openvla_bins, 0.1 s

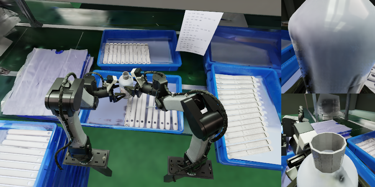R -66 -58 823, -90 -29 33, 43 -75 51, 69. L -88 -24 876, 96 -16 22, 26 79 -55, 71. Camera 874, 2 -53 -85

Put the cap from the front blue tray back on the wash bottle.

128 128 128 128 128 128 79 128 128 128 128 128 128 83
